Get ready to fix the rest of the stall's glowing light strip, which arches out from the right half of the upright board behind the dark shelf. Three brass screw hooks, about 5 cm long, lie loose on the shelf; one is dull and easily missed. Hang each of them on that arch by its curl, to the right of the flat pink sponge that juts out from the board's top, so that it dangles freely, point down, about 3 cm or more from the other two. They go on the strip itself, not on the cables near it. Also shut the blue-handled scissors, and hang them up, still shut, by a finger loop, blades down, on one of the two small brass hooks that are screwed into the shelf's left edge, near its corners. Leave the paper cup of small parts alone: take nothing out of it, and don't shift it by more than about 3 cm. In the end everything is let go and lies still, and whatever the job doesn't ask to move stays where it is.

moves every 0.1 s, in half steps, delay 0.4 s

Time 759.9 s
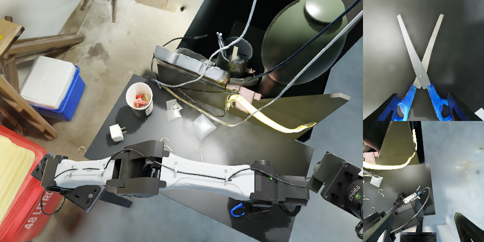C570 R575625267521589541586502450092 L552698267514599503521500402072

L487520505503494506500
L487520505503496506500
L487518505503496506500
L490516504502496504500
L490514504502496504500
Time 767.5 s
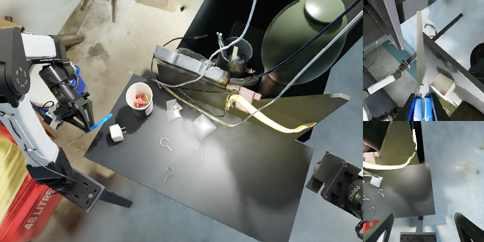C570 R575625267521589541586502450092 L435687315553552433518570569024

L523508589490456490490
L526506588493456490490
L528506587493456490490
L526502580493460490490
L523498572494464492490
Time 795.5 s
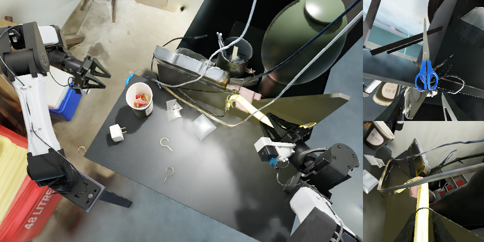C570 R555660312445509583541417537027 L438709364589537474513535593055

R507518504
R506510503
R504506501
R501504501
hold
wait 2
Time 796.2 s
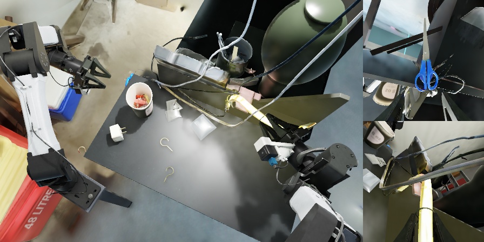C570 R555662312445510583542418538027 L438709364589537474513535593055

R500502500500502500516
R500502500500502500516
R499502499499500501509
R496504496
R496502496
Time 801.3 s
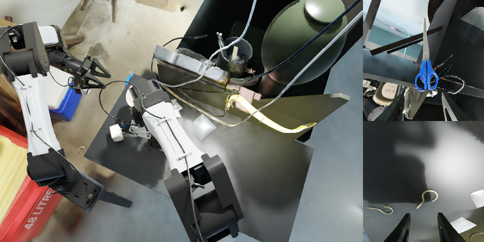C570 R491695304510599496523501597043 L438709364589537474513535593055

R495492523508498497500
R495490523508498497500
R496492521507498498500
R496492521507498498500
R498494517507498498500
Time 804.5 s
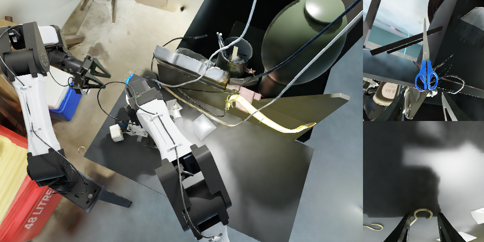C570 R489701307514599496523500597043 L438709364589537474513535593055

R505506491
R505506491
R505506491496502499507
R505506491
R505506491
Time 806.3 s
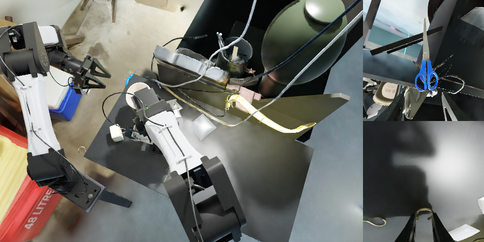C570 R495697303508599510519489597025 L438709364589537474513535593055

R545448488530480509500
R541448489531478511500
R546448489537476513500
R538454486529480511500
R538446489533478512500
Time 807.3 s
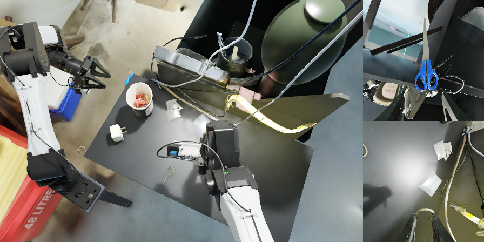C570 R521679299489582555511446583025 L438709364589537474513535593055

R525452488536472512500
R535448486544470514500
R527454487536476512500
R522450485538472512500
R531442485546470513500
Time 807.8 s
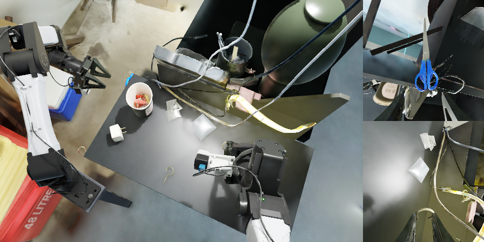C570 R533674296478568570511430571025 L438709364589537474513535593055

R527452487537476510500
R522458485538470512500
R534456485544470514500
R528462488536476512500
R528458488538474512500
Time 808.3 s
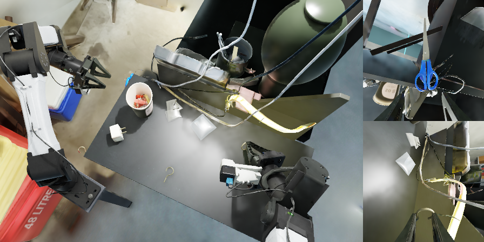C570 R546667294469549582513417554025 L438709364589537474513535593055

R537448493546474510500
R540452496541478509500
R533452509536478506500
R529454519531482502500
R532462522526486502500
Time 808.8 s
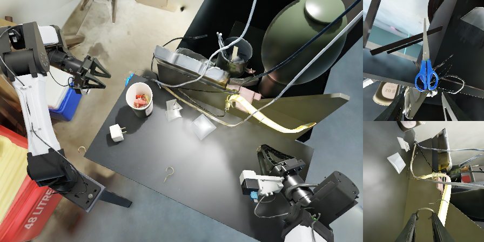C570 R555666292458529586516409538025 L438709364589537474513535593055

R522468512514490505500
R516472512507492507500
R515472519509494503500
R515476522507496501500
R513480521
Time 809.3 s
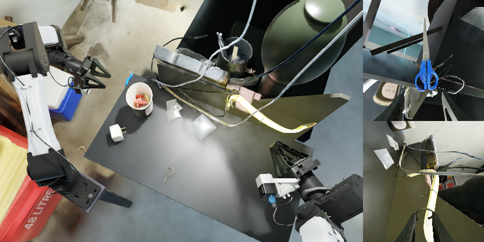C570 R560664294451514586516405525025 L438709364589537474513535593055

R512480522
R512478525
R510480524
R510478518
R510478515
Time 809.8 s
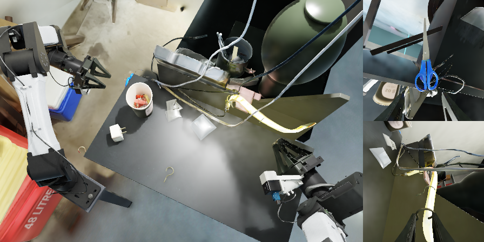C570 R562664297450512586517404523025 L438709364589537474513535593055

R510478512
R510478512
R510478512
R510478512
R509484508
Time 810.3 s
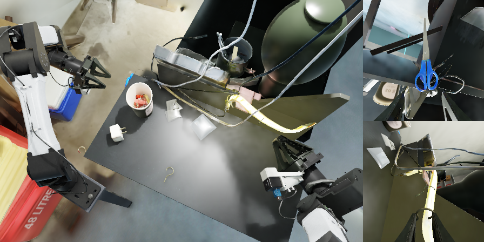C570 R562664298449511585519405524025 L438709364589537474513535593055

R504490504
R501494501
hold
hold
hold
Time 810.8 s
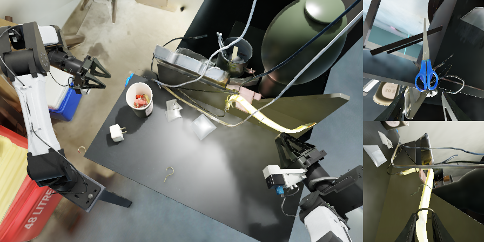C570 R564662300449511585517404522025 L438709364589537474513535593055

R502504507
R506510514
R508514518
R506516520
R506512520
R506514520
R508514521
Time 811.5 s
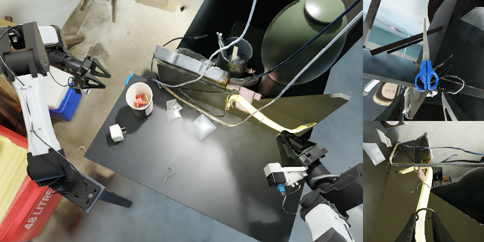C570 R564662301449510585517404522025 L438709364589537474513535593055

R508514521
R507512515
R506512514
R507512515
R506512514
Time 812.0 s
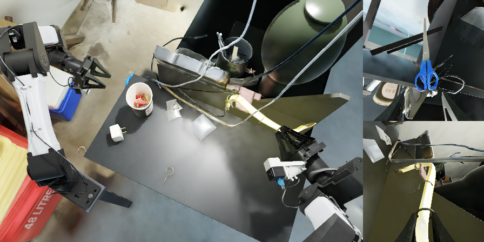C570 R565664305448510585516404521025 L438709364589537474513535593055

R504510507
R504508501
R503506500
R503506500
R504506501
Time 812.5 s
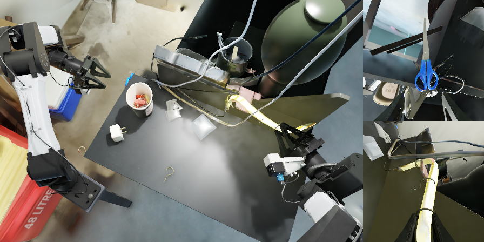C570 R565666307447510585517404522025 L438709364589537474513535593055

R503506500
R503506500
R503506500
R503506500
R500506500
R500506500
R499506499
R499506499
R499506499
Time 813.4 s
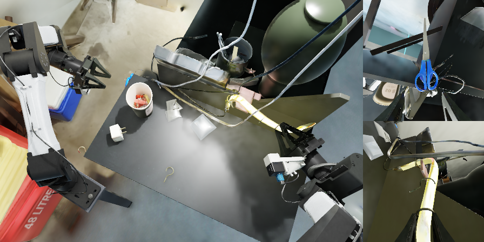C570 R565666307448510585517404522025 L438709364589537474513535593055

R499506499
R499506499
R499504499
hold
hold
hold
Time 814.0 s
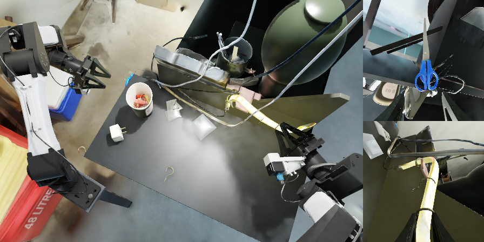C570 R566666308449510585517404522025 L438709364589537474513535593055

R499500499500500500518
R499500499500500500518
R499498499500498500509
hold
R499496499
R499496499
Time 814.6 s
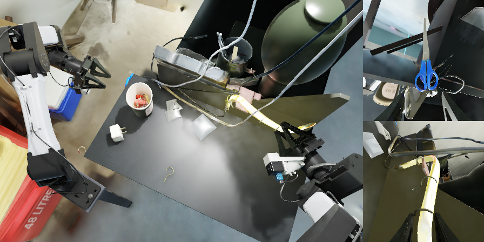C570 R566667308450511586517404522042 L438709364589537474513535593055

R499496499
R499494499
R499494499
R500494500
R501494501
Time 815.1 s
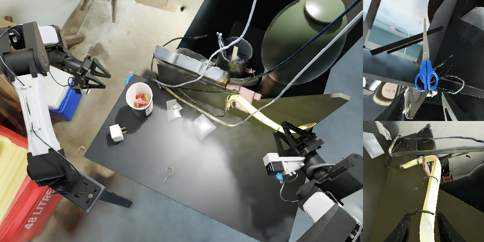C570 R566667307450511586517404523043 L438709364589537474513535593055

R501494501
R501494501
R501496501
R503496503
R503496503
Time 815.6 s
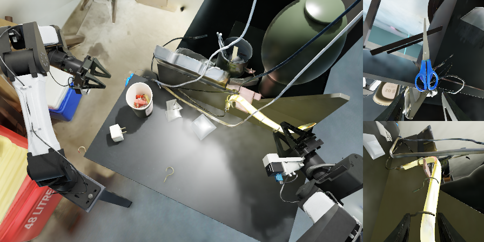C570 R565667307449511585517404523043 L438709364589537474513535593055

R501496501
R503496503
R501496501
R501496501
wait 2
R496480472
R490460444
R459454442496498499500
R430468452491494497500
R419490467486494498500
R413506475477492498500
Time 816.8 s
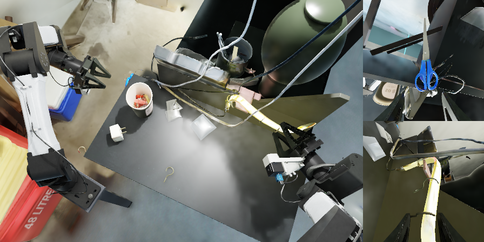C570 R565665305449512585520405526043 L438709364589537474513535593055

R415514479470494496500
R430516486474496492500
R432518490474494486500
R429522490469494487500
R442516494474494486500
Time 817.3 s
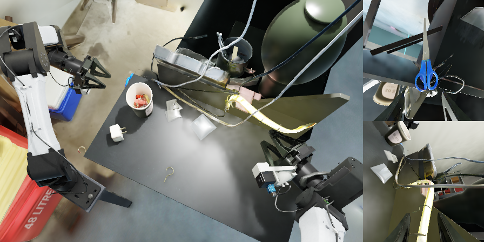C570 R550659297443521579523411540043 L438709364589537474513535593055

R448510500476494482500
R442512497471492481500
R452512498477492484500
R452514498475492479500
R443520496470490480500
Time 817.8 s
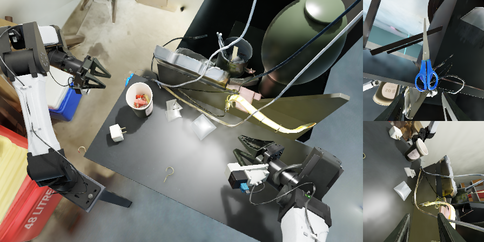C570 R535661295438537569517420558043 L438709364589537474513535593055

R458516498477494481500
R459520500475494479500
R450528494470490477500
R436536494465484473500
R439546494464484471500
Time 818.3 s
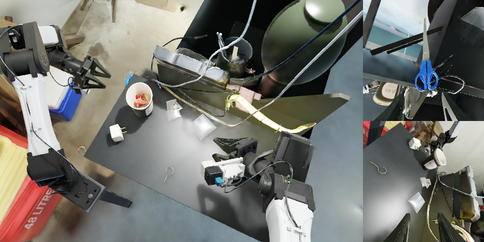C570 R520664293435556552500432574043 L438709364589537474513535593055

R445552494465484467500
R448554494467484465500
R452558493471482464500
R457560493472480462500
R464566491474478461500
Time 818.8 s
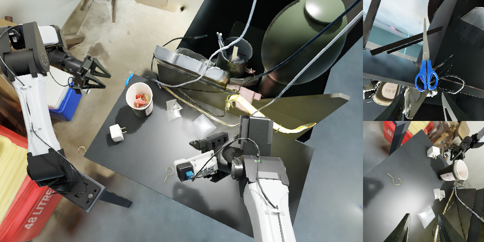C570 R505668290439574529479450584043 L438709364589537474513535593055

R470570491476476461500
R483572489479476464500
R494568489482478466500
R501558493487480471500
R506550494491480475500
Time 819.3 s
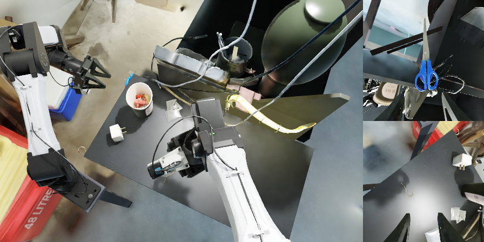C570 R493679288454589503456474586043 L438709364589537474513535593055

R508542494492482479500
R510538493492484482500
R510534493494486483500
R510532493494486486500
R508530491494486486500
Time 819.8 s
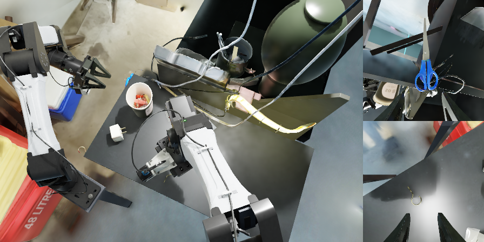C570 R492688286469595490443490582043 L438709364589537474513535593055

R510530490494486486500
R508528491494488486500
R510522493496490490500
R508518494496492493500
R507514493497494494500
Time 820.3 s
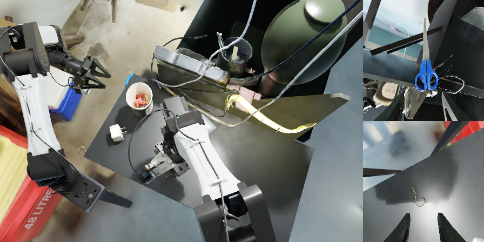C570 R492692286477596486437496578043 L438709364589537474513535593055

R506514494497496494500
R506514494497496494500
R506514494496496496500
R504514493496496496500
R503510494
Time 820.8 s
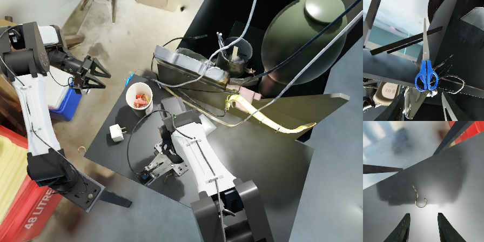C570 R493693285479597485435498576043 L438709364589537474513535593055

R501504496
R501500499
hold
hold
hold
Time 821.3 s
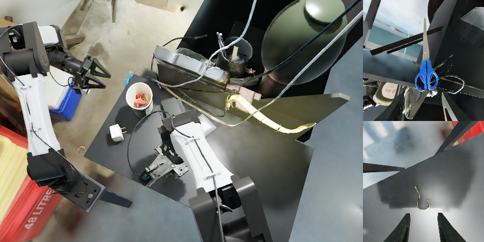C570 R493695285481597483434500575043 L438709364589537474513535593055

hold
R496510496
R493516490500502500500
R491522486
R497524480497506500500
R502528477494506497500
R504528482494506497500
R504528484496506499500
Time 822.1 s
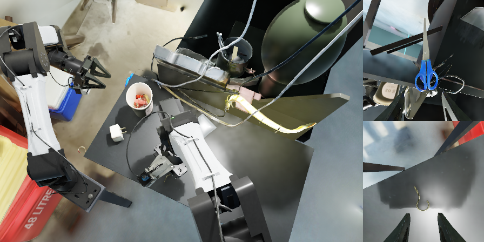C570 R492695285481597484433499574043 L438709364589537474513535593055

R505532483494504497500
R507526481494504497500
R505520483494504497500
R505514483496504499500
R504514484496504499500
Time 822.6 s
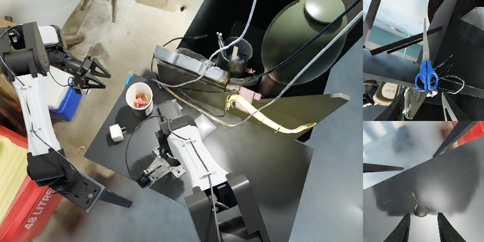C570 R492699285481597484434499575043 L438709364589537474513535593055

R504514484496504499500
R504512484496504499500
R504510487
R501504493
R503504494
R503504494497502500477
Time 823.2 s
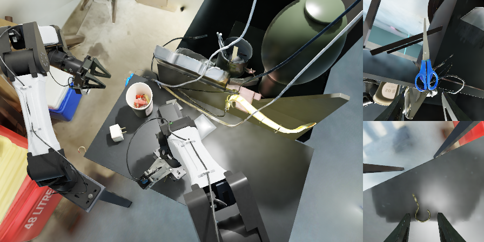C570 R492701283481597483434501575043 L438709364589537474513535593055

R503504494497500500477
R503504494499500499489
R501504496
R503504494
R504504493
